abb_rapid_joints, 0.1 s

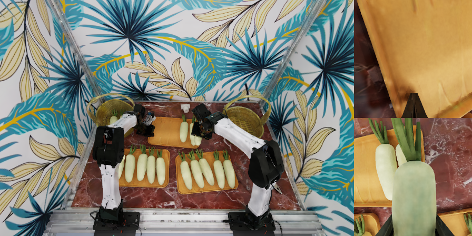R joints 32 108 92 -51 6 44, 392 -83 124, 36 12 -93, -20 -96 -20, 49. L joints -7 125 92 -44 22 8, 450 184 17, 15 -40 -90, -33 -88 34, 0. Camera -100 37 889, 62 0 -79, 0 -100 1
T_ROB_R: MoveAbsJ [31.5,108.5,91.7,-50.8,5.8,44.4], vmax, fine, tool0;
T_ROB_R: g_MoveTo 48.8;
T_ROB_L: MoveAbsJ [-6.7,125.1,91.8,-43.9,22.5,8.5], vmax, fine, tool0;
T_ROB_L: g_MoveTo 0.0;

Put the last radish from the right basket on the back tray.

T_ROB_R: MoveAbsJ [35.6,122.4,108.4,-49.7,3.5,45.4], vmax, fine, tool0;
T_ROB_R: g_MoveTo 27.8;
T_ROB_L: MoveAbsJ [-6.7,126.9,89.8,-44.3,20.9,8.3], vmax, fine, tool0;
